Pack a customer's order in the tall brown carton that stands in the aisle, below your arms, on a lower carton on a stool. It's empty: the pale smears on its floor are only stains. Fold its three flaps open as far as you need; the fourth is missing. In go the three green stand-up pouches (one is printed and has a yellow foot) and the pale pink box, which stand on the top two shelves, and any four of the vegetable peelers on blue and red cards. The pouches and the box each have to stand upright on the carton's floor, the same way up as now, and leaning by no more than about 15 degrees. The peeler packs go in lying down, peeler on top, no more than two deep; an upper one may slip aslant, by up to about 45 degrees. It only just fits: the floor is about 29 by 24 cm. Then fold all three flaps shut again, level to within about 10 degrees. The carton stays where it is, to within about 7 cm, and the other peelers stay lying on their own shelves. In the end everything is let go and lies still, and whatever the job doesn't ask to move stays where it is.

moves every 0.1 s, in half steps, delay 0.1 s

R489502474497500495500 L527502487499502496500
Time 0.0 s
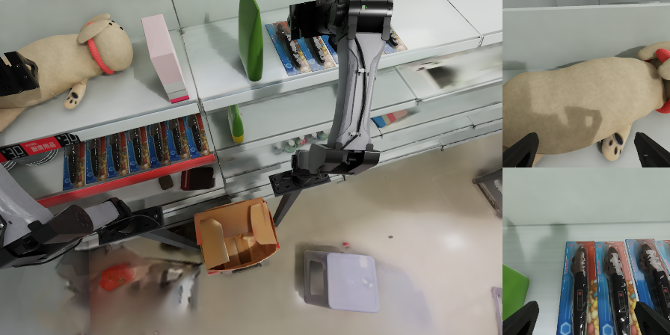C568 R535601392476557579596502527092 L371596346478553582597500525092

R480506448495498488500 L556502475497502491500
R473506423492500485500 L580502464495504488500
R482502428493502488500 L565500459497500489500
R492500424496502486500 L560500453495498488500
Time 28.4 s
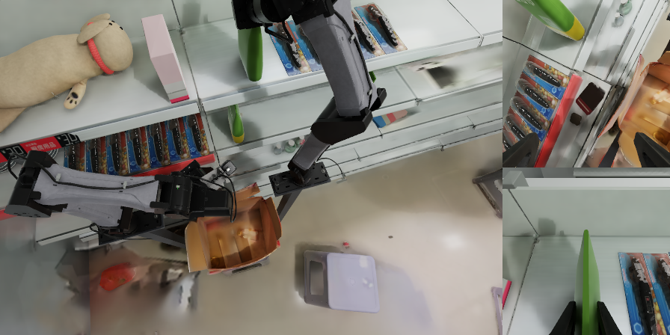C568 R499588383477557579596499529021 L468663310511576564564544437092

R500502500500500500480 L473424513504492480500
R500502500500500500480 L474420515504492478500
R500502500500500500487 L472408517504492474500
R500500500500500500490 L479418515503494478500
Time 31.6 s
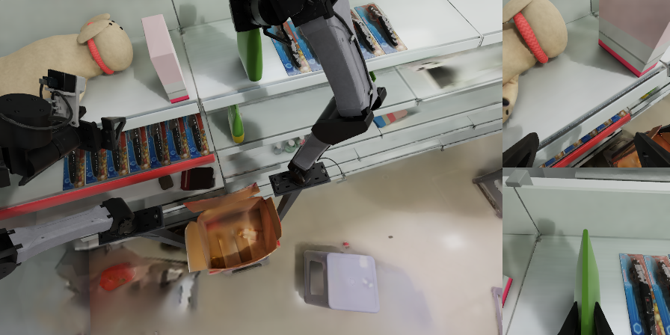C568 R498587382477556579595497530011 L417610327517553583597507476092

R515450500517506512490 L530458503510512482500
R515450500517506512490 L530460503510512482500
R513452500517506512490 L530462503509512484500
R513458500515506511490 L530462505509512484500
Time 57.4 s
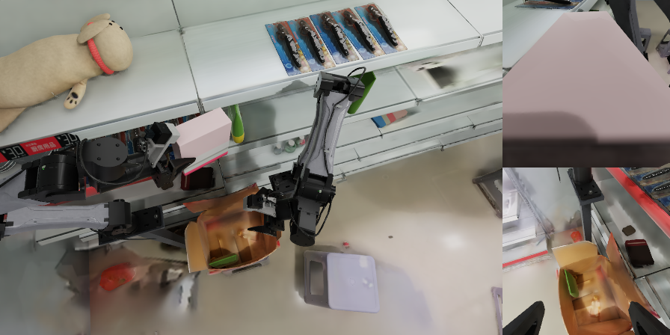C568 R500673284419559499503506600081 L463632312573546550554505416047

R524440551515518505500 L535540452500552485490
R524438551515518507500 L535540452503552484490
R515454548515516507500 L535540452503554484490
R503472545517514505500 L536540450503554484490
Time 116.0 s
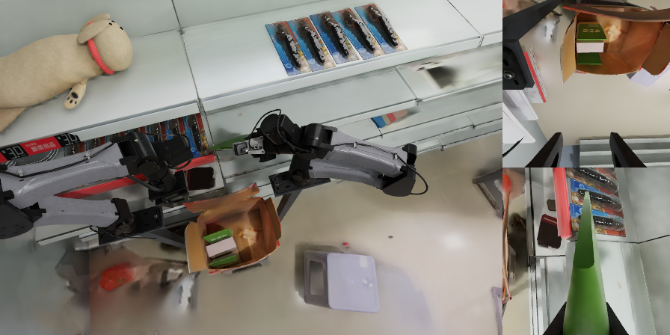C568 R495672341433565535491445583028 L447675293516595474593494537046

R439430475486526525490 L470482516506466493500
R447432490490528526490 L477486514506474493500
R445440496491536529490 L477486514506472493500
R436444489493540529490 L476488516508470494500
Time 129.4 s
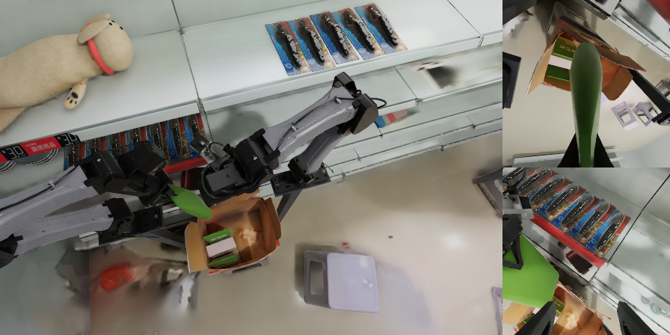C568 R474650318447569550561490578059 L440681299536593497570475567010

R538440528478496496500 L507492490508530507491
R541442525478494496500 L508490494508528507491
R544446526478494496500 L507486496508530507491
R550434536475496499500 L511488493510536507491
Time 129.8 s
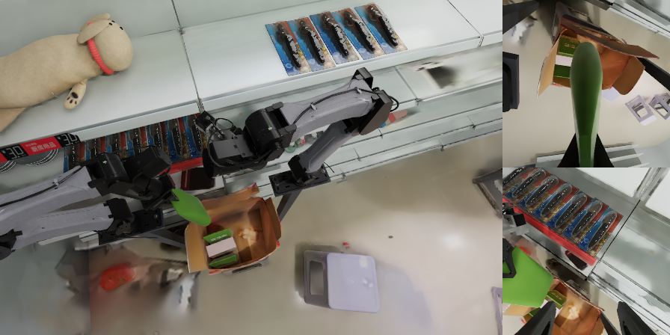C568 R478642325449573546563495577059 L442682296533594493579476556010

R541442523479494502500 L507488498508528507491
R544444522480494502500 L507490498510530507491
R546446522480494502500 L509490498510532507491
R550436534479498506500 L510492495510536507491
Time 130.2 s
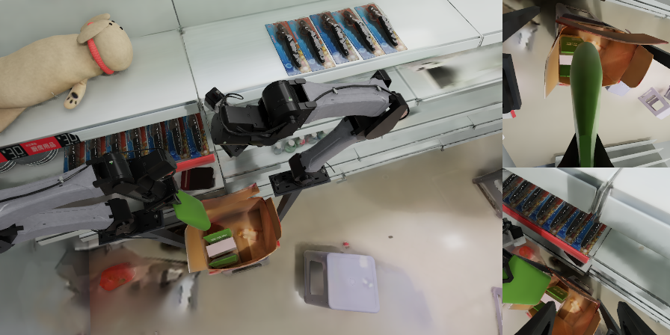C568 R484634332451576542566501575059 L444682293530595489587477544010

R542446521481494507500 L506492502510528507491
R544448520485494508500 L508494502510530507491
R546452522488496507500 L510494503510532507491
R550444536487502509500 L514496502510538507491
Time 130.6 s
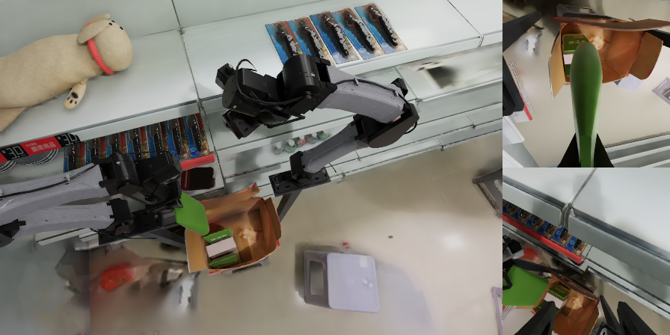C568 R491627340452577541570506571059 L445682291527595486593479531010

R540450520489498509500 L511494505511530505491
R538454520493498510500 L513496506511530505491
R538460526496500507500 L515498505511532503491
R546454543497508510500 L519500506513538506491
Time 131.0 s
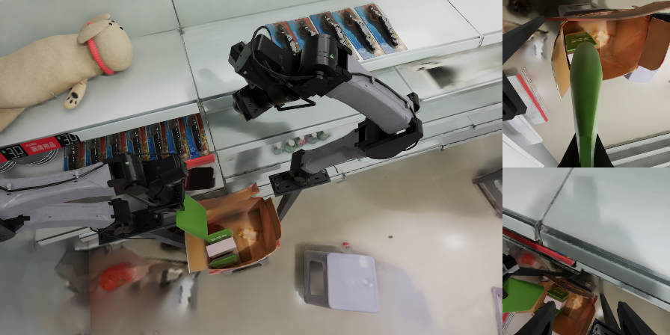C568 R498621348455578544576508564059 L447683289522596483597481517010

R534458527499502510500 L516498509511530503491
R529462523500500508500 L519500512513532504491
R529466530500502506500 L521504513513534504491
R537462549502510507500 L524508511513538506491
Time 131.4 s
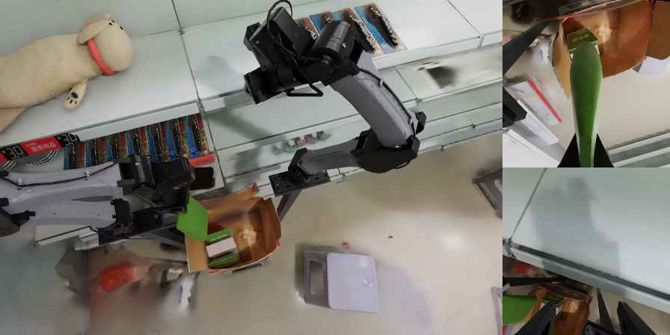C568 R506617357461577550584507554059 L449685288518597481598482502010

R522468532504502507500 L519504514513530504491
R516474530502498507500 L518506516514530502491
R516474538502498507500 L520508517516534503491
R529470555504508507500 L523514515515538507491
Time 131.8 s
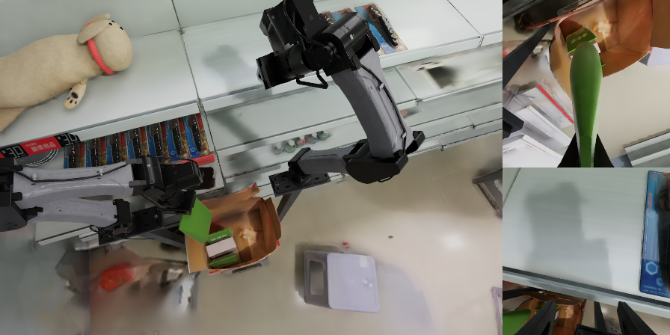C568 R513615364468577555589505545059 L451687288516597481598482490010

R514470538505500510500 L519510514513532506491
R510472536507496511500 L520512517513532504491
R516472544509496513500 L520514518515534505491
R530468561511504514500 L521522519515538507491
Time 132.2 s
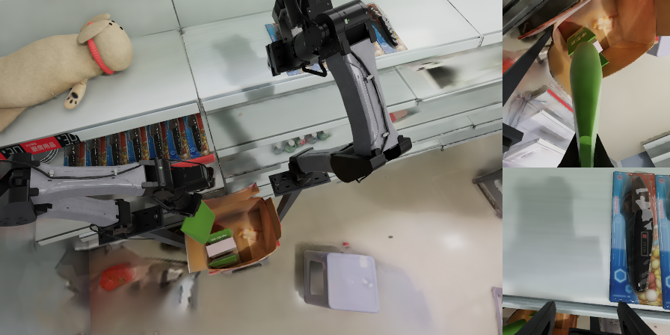C568 R522616374478580556594503533059 L454690287511598481595484474010

R510466549512496514500 L518516518515532507491
R505466552514492515507 L519518520515532507491
R512464556516494517507 L519520520515534505491
R529464569518500518500 L521526521515538507491
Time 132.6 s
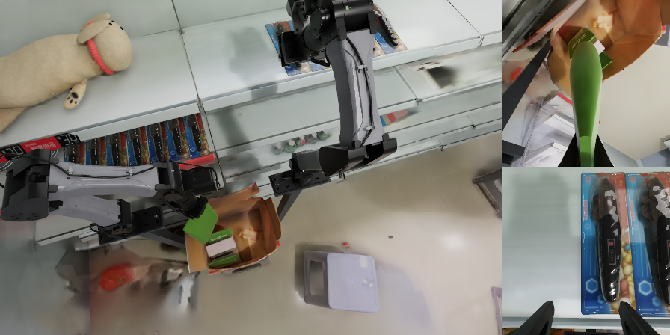C568 R529617381482581555597504525066 L457694287507598482591487460010

R514464558518494516500 L515520519513532506491
R488462538521486515500 L519528520514540508491
R473458521521482513500 L525538522516548509491
R473456515521484513500 L528552525518556510491
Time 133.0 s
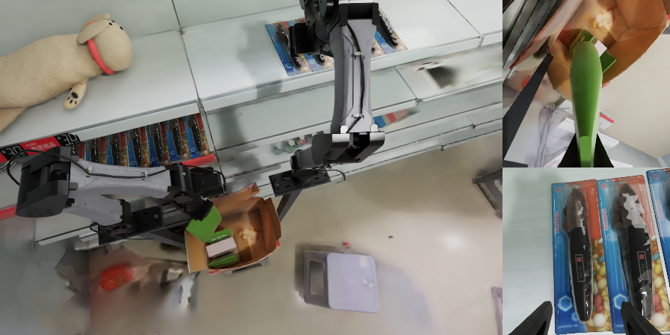C568 R534618387483581555597506522066 L460699287502599483583489445010

R477458514519488512500 L527558527520560510491
R478458512519488512500 L527558529520562510491
R478458512519490512500 L526556531520564510491
R480464511517490512500 L519538529519548508491
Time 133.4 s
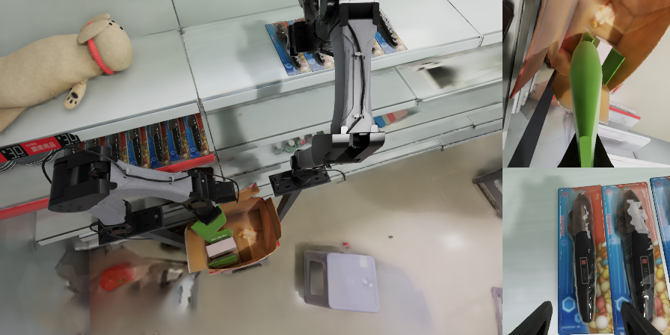C568 R533616388480579558597507524066 L464709288495599488566494425010

R486476506512492508500 L512534529518544510491
R491486502507496504500 L506532527518542510491
R495490496 L506536527517542513491
R499494496 L499530525515534513491
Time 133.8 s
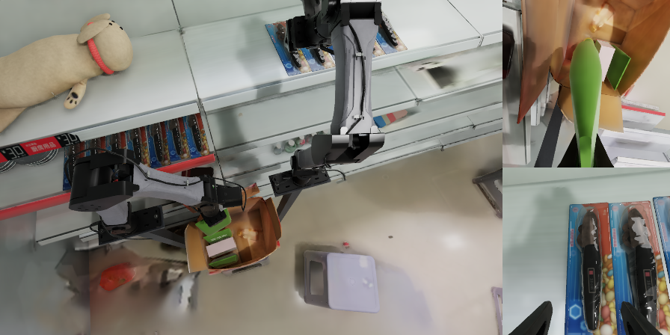C568 R531613389476576561596509528066 L467714289493600493551497414010

R500496494 L497524524515530513491
R499498496 L496520526514526510491
L495520524515526513491
L492522525515526513491
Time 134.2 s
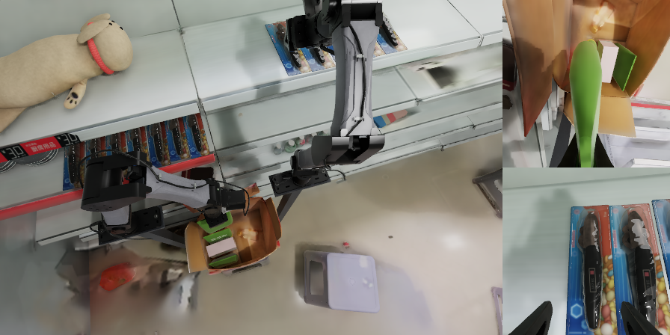C568 R531612389475575561596509528066 L468717290492600496541499409010

L493522523514526515491
L492522525514526515491
L491518524514520515491
L489512522513514512491
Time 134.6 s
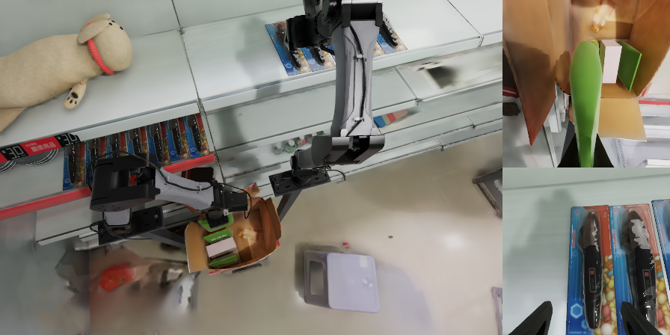C568 R531612389475575561596509528066 L469720290490600498533502406010

L487506521513510512491
L487504521511508512491
L486504519511508512491
L486504519511508512491
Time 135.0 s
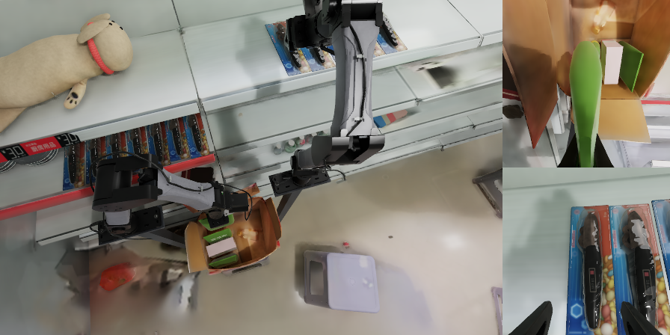C568 R531612389475575561596509528066 L469720291490600500531503405010

L485504516509506511491
L482502511507504512491
L481500507503502509491
L482498503502500509491
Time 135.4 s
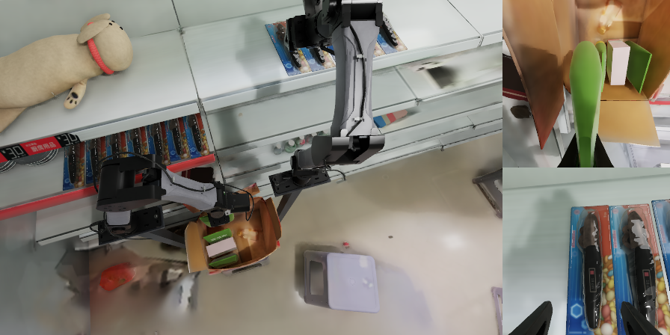C568 R531612389475575562596509528066 L469721293487599504529507404010

L487498500
L492500500
hold
hold
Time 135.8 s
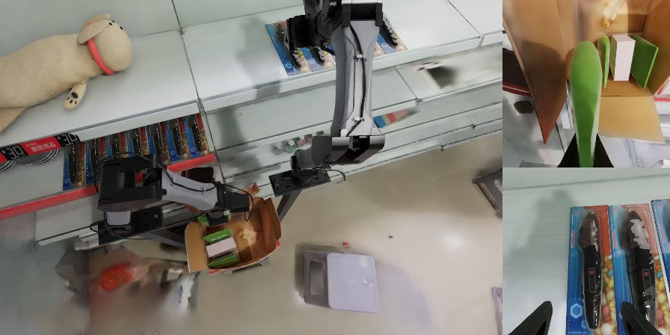C568 R531612389476575562596509527066 L467721293485599504528509404010

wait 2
L500524500
L498548499
L499568502
L503574503502500494491
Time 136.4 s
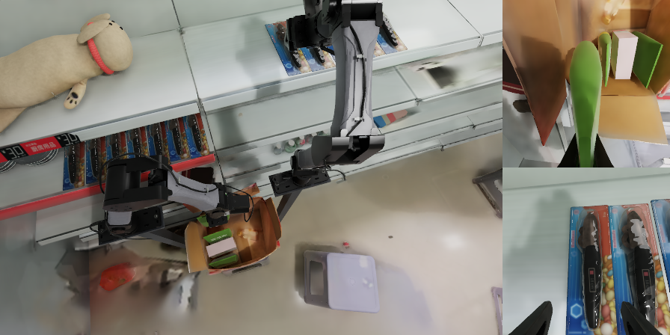C568 R531612389476575562596509527066 L466726293481598504528509404010

L505574504502500492491
L501576502505500491491
L501576504504498493491
L499576504504498493491
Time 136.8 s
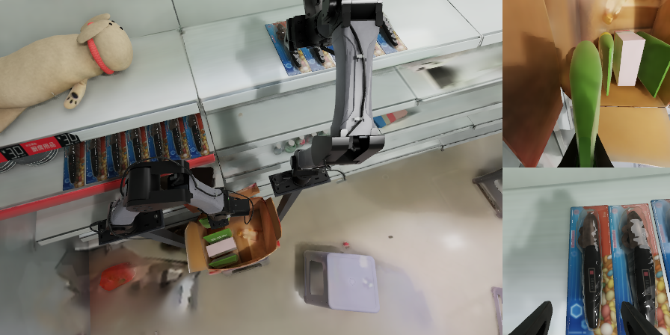C568 R531612389476575562596509527066 L465737293481598505528510404010

L499574504502498492491
L501574504503498490491
L501572504503498490491
L501572504503498490491
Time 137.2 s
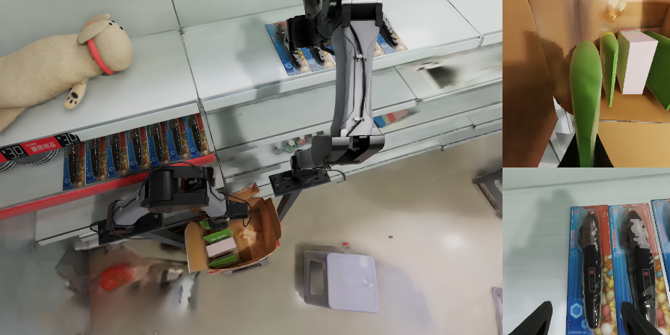C568 R531612389476575561596509527066 L464749293481598505527510404010

L503570505503496490491
L507570506503496489491
L513568506503496489491
L511566505503496489491
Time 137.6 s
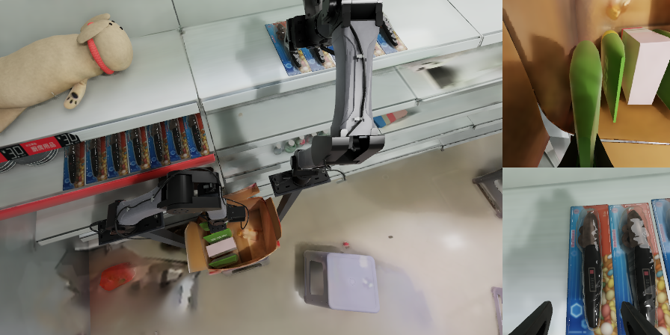C568 R531612388476575561596509527066 L461760293481598505527510404010

L508566507503496490491
L507564506503496490491
L505562506503496490491
L503556505502496492491
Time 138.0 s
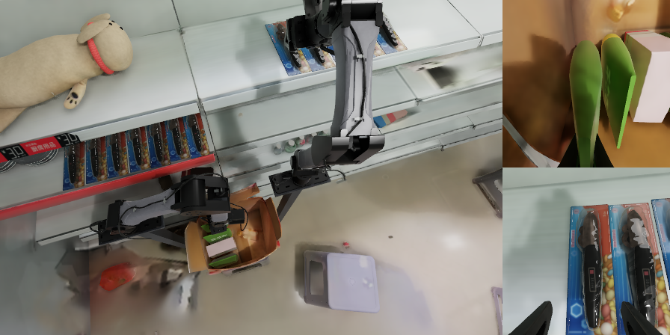C568 R531612388476575561596509527066 L461770293482598505527510404010

L505540506502496492491
L503534505502496492491
L501530504502496492491
L499530504502496492491
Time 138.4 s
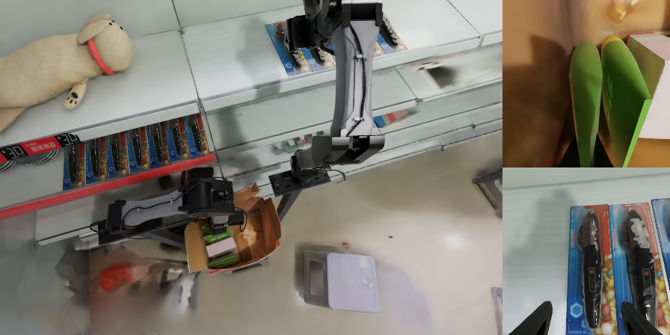C568 R531612388476575561596509527066 L461776292483598505527510404010

L499524504502496494491
L501520504502496494491
L501520504502496494491
L499520504502496494491
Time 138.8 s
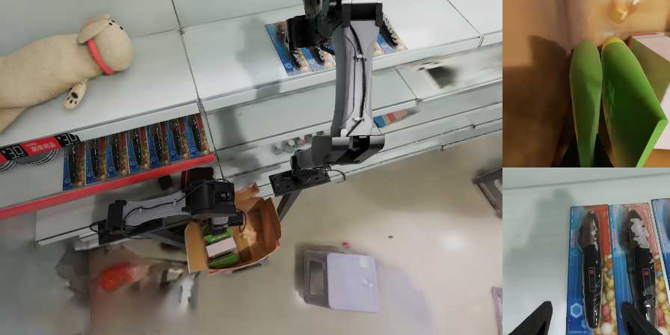C568 R531612388476575561596509527066 L461780292484599505527510404010

L497522503502496494491
L497518503502496494491
L499512504502496494491
L501506504502496494491
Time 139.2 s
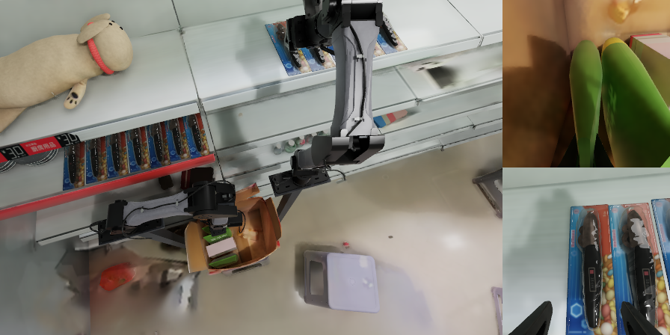C568 R531612388476575561596509527066 L460782292484599505527509404010

L503504505502496494491
L501504504501496496491
L499504504503496497491
L497504503
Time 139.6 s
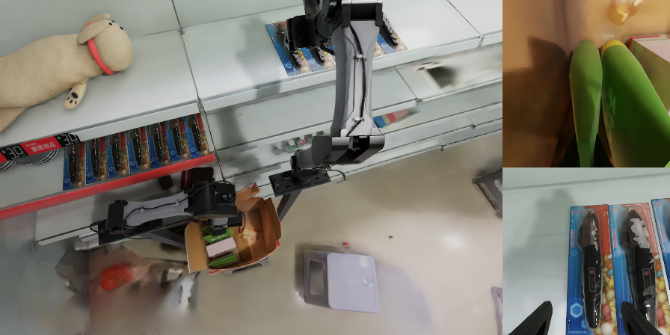C568 R531612388476575561596509527066 L460782292486599505527509404010

L495502503
L495502503
hold
hold
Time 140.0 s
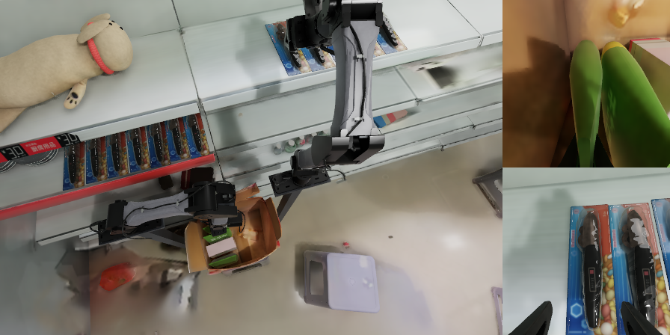C568 R531612388476575561596509527066 L461783292486599506528509405010

hold
hold
hold
hold
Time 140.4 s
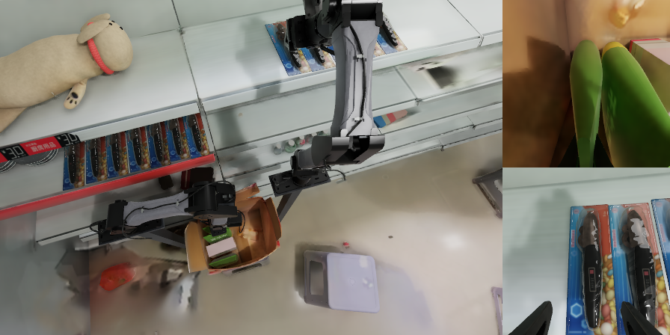C568 R531612388476575561596509527066 L460783293486599506529510405010

hold
R492510527491498503500 L501500502500500500521
R484520554482498505500 L503500503500500500521
R481528571475498507500 L503500503500500500517
R475544570469496507500 L497500497
R473550561467496507500 L498500493
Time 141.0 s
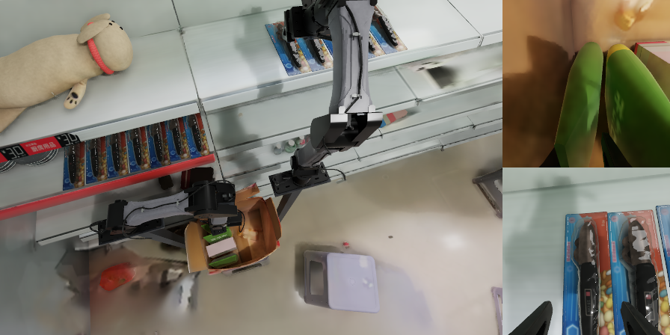C568 R530616400476581553596512526066 L461783294487599509529512405030

R474548536472494504500 L497500491493500502500
R477550520474494503500 L497500491493500502500
R483542501480496502500 L498496491493500502500
R489532497488496505500 L498492491493500502500
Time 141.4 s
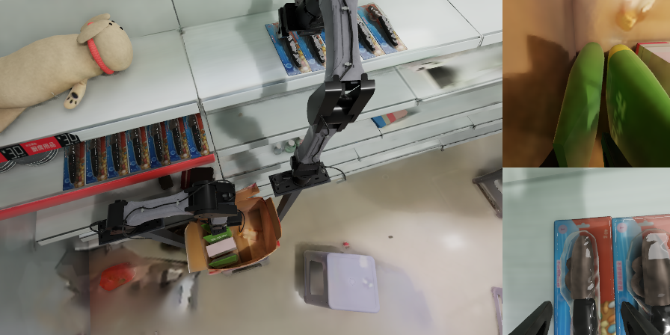C568 R528623406475587543595515526066 L460783294487599509530512405030

R492522493493498504492 L497482495
R492520493493498504492 L497472497
R491514495494498505490 L503456497
R491512495494498505495 L508440494
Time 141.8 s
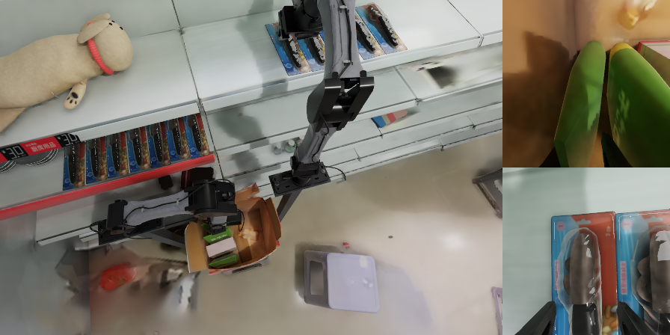C568 R528624406475588542595515526056 L458782295485599508530513406030

R491512495494498505492 L523424494495504496500
R491512495496498505495 L529414494495502494500
R491512495496498505460 L527406481493502496500
R495508496497498503460 L520402468488504498500
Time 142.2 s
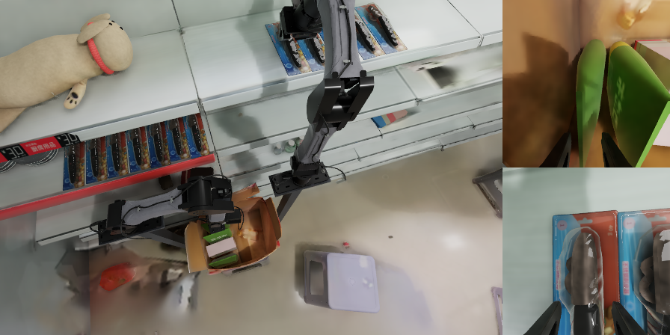C568 R527626405474588540595517526040 L461772295488599509531512406030

R498500499499500502461 L514426469487504500500
R498500499499500502461 L514424460485502500500
R498500499499500502461 L508420452485502502500
L510416453485502502500
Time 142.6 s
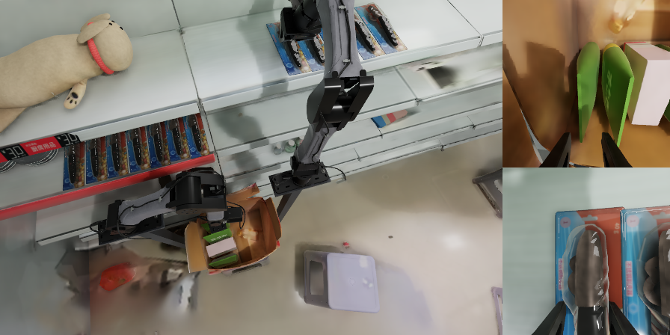C568 R527626405474588540595517526040 L462763293489599506530509405030

L512406462484500499500
L508402473484500499500
L498392480483498501500
L497410482485500502500
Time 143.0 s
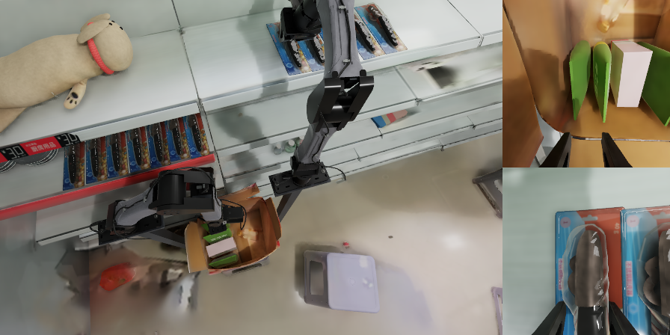C568 R527626405474588540595517526040 L465750290491600502530505405030

L491410489487498502500
L481408494488496505500
L474398496488494505500
L483410495491496503500
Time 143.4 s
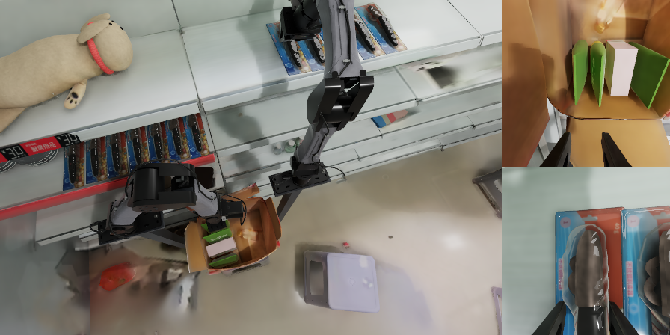C568 R527626405473588540595517526040 L465738291492600500534503406030

R508462475516502501490 L475392499491494502500
R515422450533504502490 L465372504491492502500
R515424450531504501490 L460366509492490500500
R512434468527502500490 L462374507492492498500
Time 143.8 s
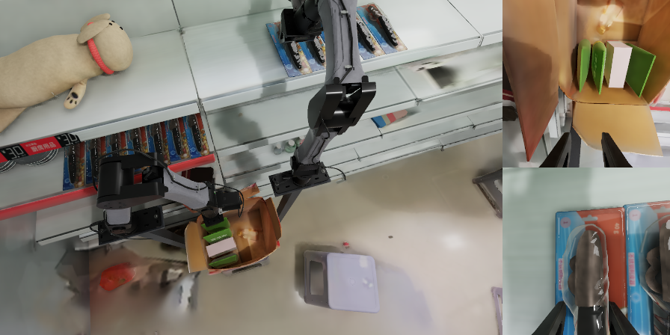C568 R527620400472584546595517527040 L465721295496600500539502408030

R511466493515502498490 L456394501493494502500
R510490509506504495490 L454424492492498506500
R511492512506504495490 L457420496493498502500
R511492512506504495490 L465412500495498496500
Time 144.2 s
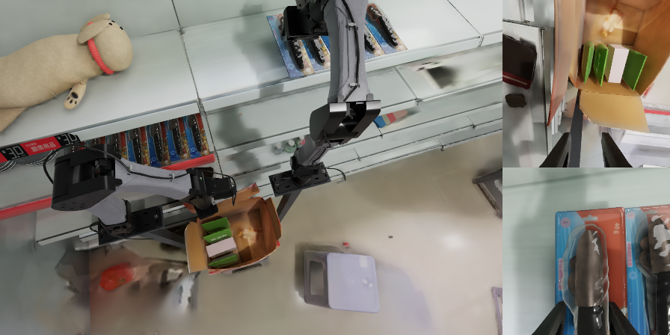C568 R527617397471582550594517528040 L460708297497600500544501410030

R511492512506504495490 L467400505497496491500
R511492512506504495490 L475414501497500491500
R511492512506502495490 L475412501497500491500
R509492511506502495490 L474408503499502489500
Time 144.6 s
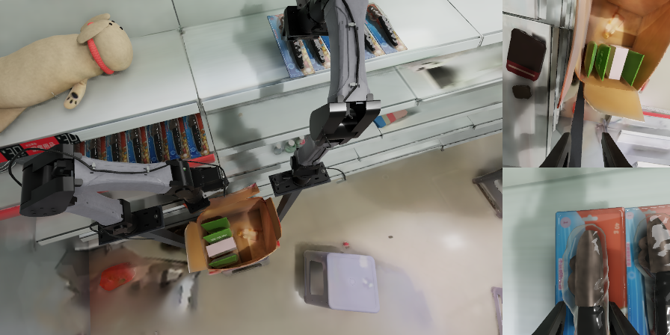C568 R527617398472582550595516528040 L456697299500600501548501412030

R506492508 L475394507500500485500
R503492505 L480408502500502485500
R501494502 L477410501502502486500
R500498500 L468410501502502488500
